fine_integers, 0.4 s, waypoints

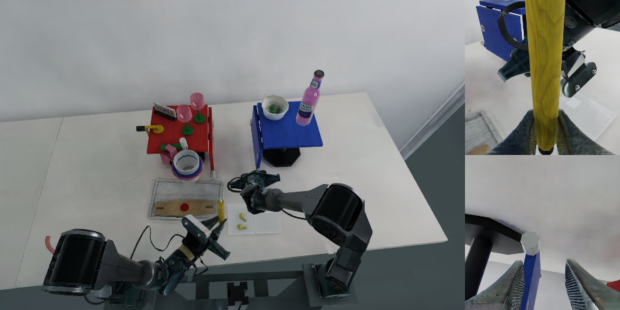R 332 -96 78, 71 -12 -69, -3 98 -20, 36. L 148 24 143, 71 -65 -25, -67 -74 0, 17. Camera -123 11 916, 54 -3 -84, -4 -100 1
33153,-9637,7802,-1372,23452,-2252,3577,14788,2408,14307,20405,-7892,15705,1670

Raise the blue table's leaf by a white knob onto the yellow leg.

33039,-10918,7224,-1373,23365,-2953,3636,14810,2425,14305,20427,-7873,15720,0
